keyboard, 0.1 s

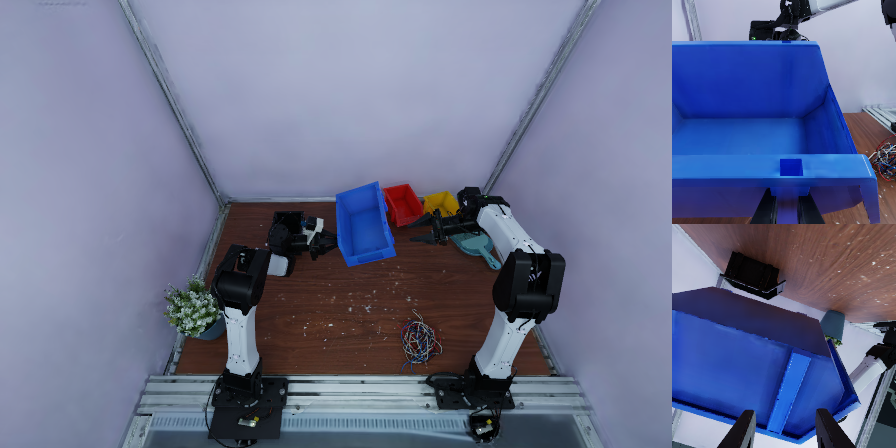R 228 659 514, -91 41 10, 5 33 -94, 41. L 1 683 503, 100 -7 1, 2 5 -100, 14. Camera 881, -1 77 64, 100 1 0

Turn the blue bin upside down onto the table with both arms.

R> a2 r1 k1 x1 L> x14
